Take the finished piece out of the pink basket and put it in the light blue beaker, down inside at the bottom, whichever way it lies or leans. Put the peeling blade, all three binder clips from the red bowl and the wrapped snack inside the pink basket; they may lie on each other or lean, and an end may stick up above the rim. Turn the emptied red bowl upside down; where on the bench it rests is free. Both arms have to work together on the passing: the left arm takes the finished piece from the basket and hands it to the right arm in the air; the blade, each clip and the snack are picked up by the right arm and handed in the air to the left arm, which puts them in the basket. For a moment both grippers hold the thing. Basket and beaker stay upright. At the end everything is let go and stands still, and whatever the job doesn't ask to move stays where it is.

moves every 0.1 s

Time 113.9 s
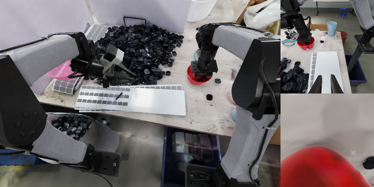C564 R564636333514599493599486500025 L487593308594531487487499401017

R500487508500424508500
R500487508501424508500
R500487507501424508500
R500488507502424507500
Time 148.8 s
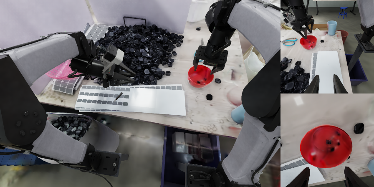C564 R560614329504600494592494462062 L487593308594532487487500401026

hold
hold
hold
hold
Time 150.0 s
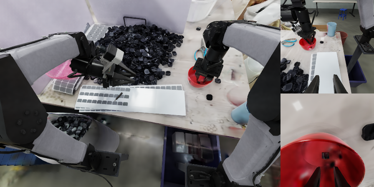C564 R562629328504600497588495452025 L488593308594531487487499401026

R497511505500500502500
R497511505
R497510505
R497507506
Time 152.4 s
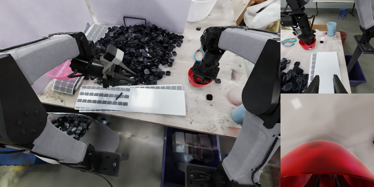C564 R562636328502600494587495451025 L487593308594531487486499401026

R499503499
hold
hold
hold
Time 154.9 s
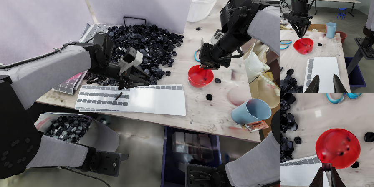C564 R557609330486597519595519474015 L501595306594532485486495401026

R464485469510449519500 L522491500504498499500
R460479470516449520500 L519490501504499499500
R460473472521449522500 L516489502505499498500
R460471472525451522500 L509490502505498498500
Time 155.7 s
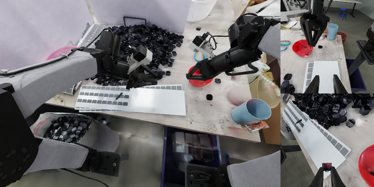C564 R538604315435575513565545561015 L507595307594532486487493401026

R460469474542462525500 L502490497506500498500
R462467477546466525500 L501492498505500498500
R463466480549469526500 L501495499503500499500
R460469482549474525500
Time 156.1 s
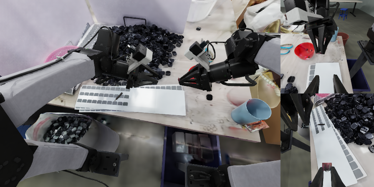C564 R529600308416554511532532589015 L507592306594531487487498401026

R456471484549477524500
R456477490538484518500
R456481497528489513500
R465484502519494509500
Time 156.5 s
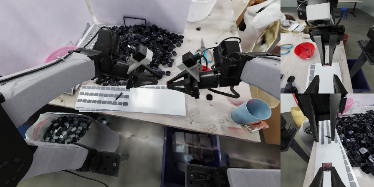C564 R517599304408538511515509598015 L507593306594532487487498401026

R473487504513497507500
R484486502509499506500
R490485499507499505500
R493485496506498505500
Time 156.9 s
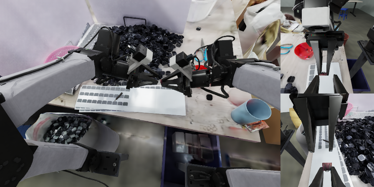C564 R513599307407536513515505599015 L507593306594532487487498401026

R494486494506498504500
R494487492505497504500
R494488491505497504500
R494489492504497504500
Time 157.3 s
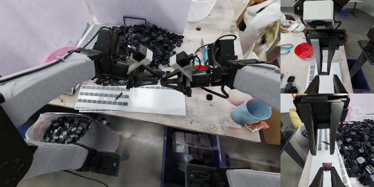C564 R512597306407533513515502599015 L507593306594532487487498401026

R496493495503498503500
R498497498
hold
hold
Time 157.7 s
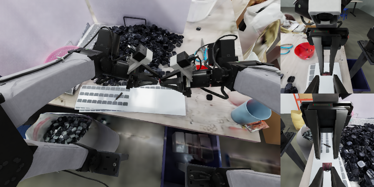C564 R511595305406531512513500599015 L507593306594532487487498401026

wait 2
L502501500
L504502500
L506502500
L507502501
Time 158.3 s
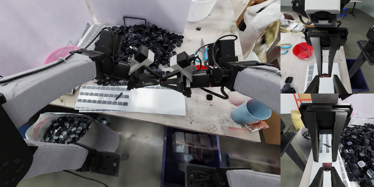C564 R511595305406531512513500599015 L509593305594532486486497401026

L505500503
L503499504
L502499504
L501499503
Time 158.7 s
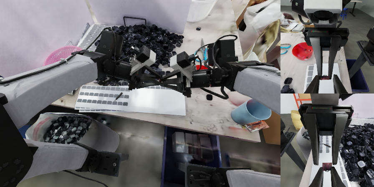C564 R511595305406531512513500599015 L509594305594532486487497401026

L501499503
L501498503
L501499503
L500499502
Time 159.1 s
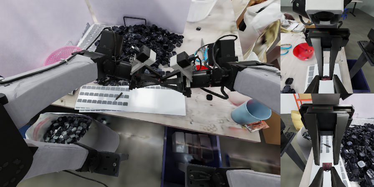C564 R511595305406531512513500599015 L510593306594532487487498401026

hold
hold
L500500500500500500487
L500500500500500500487
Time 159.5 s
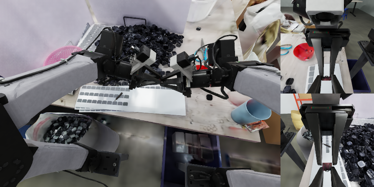C564 R511595305406531512513500599015 L510593306594532487487498401018

L500500500500500500493
hold
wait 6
R500501500500500499506
R500501500500500499506
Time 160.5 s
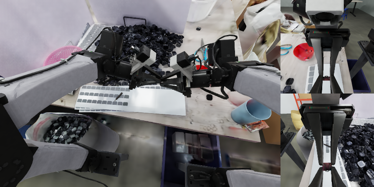C564 R511595305406531512513500599018 L510593306594532487487498401015

R500500500500500499505
hold
hold
hold
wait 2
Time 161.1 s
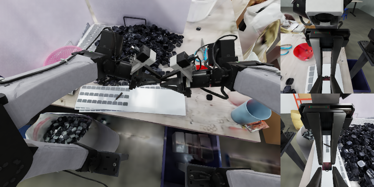C564 R512595305406531513513500599020 L510593306594532487487498401015

R504501500 L493498501
R507501499 L486496503
R506506501504499495500 L466496509496498506500
R502510503508497489500 L448494516492495511500
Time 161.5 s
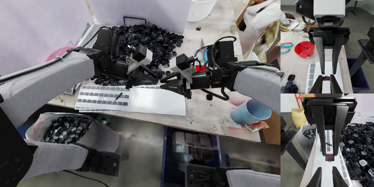C564 R512597304407534511512499599020 L505591308593534490489499401015

R491512507513495483500 L434499523488491518500
R480513512516494478500 L427513517480490524500
R470516512517492475500 L424521510474488527500
R470517515517492473500 L423520509473487527500
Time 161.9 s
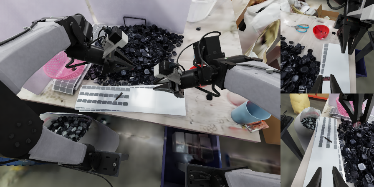C564 R504599303414550509501483599020 L482590320585552501507491401015

R473518519517493473500 L424518508474485526500
R475521521516493472500 L424517509474483525500
R475525520514492471500 L424517510475481524500
R475525519513491471500 L423517512476478524500
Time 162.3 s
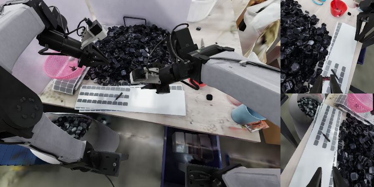C564 R492602306428568510483469593020 L458592328569572509530483406015

R476525519512489471500 L423517512477475522500
R476524518511488471500 L423517513478473521500
R477525516510487470500 L423517514480472520500
R478526514509486470500 L422518516482471519500
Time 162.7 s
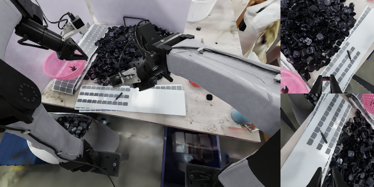C564 R480606309445583510461464585020 L434593337547586518558485420015

R479527513508486469500 L422519516484469518500
R480527512507485469500 L421519516486468517500
R483527511505485470500 L426519514489469515500
R486526509503486471500 L430519515492471514500
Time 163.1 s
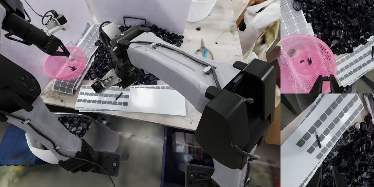C564 R468610313465593512439467572020 L412594343525594523581493442015

R493526506501488474500 L439518513494475511500
R498525504500490477500 L446517514496478510500
R504523501499492480500 L456516512497482508500
R506521501498493483500 L464516509497486506500
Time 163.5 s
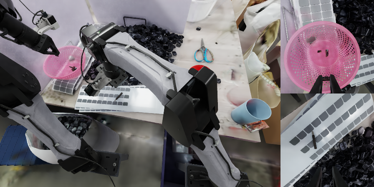C564 R462612315479597513428476564020 L399596347511596526591501459015

R507520500498495486500 L472515507497489504500
R508520499497497488500 L477514505497492503500
R509519498497498490500 L482514502497494502500
R507518499497499492500 L485514501497496501500
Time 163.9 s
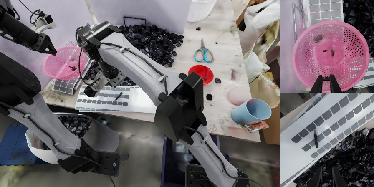C564 R462612315484598512424481562020 L395596348507596527593503464015

R506518500498499494500 L487514501497497501500
R505518501498499495500 L488514500497497500500
R504518501498499495500 L488514500497497500500
R504518501498499495500 L488515499496497500500
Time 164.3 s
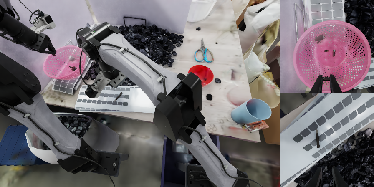C564 R463615314487599510423483562020 L394597348506596527594504466015

R503514501499500496500 L490513499497498500500
R501504501 L494509500
R500495501 L498502500
R499494501
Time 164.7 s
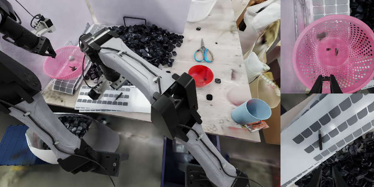C564 R464618314491599509423487562020 L392600348506597524594503467015

R499495500
R499495500
R499495500
R499495500
R499495500
R499495500
R499495500
R499495501
R500495501
R500495501
R500495501
R500496501
R500498501
hold
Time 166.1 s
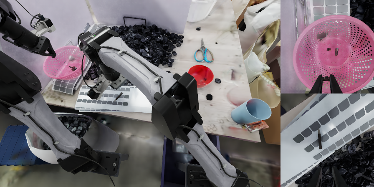C564 R464617314490599510423486562020 L392600348506597524594503467015

hold
hold
R498506500 L497509508502500501500
R496510500 L492518515504500502500
R497519496499499499500 L493537515502500501500
